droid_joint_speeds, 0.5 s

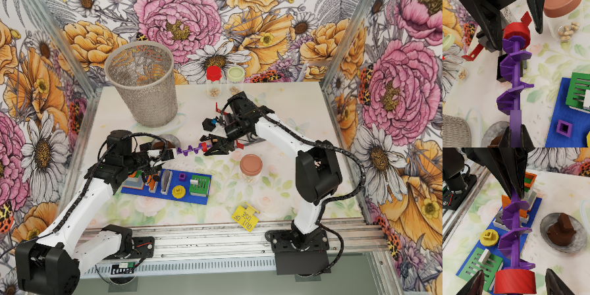R joints 29 104 82 -42 -56 -59, 290 13 196, -18 85 -50, 98 20 0, 58. L joints -14 60 41 -21 36 62, 263 135 192, 46 -73 -51, -84 -17 -51, 10. Camera -155 -19 937, 51 -2 -86, -4 -100 0

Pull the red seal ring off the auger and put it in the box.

[0.00, 0.00, 0.00, 0.00, 0.00, -0.01, 0.39, 0.00, 0.00, 0.00, 0.00, 0.00, 0.00, 1.00]
